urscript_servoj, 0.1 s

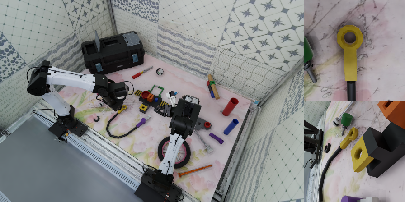R joints 9 130 84 -68 -72 -54, 320 -89 73, -29 92 -28, 52 -9 -85, 57. L joints -48 86 58 -55 -10 -39, 208 120 87, 19 0 -98, -13 -99 -3, 38. Camera -131 -339 964, 46 30 -84, 54 -84 0
servoj([0.1625, 2.2692, 1.4725, -1.1955, -1.2553, -0.9509]) # right
rq_move(94) # right
servoj([-0.8319, 1.4990, 1.0115, -0.9524, -0.1699, -0.6822]) # left
rq_move(149) # left

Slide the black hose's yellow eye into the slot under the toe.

rq_move(93) # right
servoj([-0.8509, 1.4272, 0.9539, -0.9114, -0.2077, -0.7033]) # left
rq_move(146) # left
